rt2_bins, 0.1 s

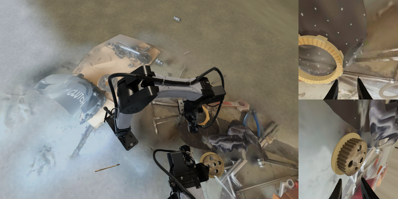R 183 -139 58, 69 -27 -67, 64 -21 74, 28. L 292 98 79, -1 4 -100, -85 53 3, 28. Camera 0 0 812, 24 32 -92, 79 -61 0

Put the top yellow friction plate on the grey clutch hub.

0 129 127 128 129 123 127 178 129 127 126 128 128 127 179
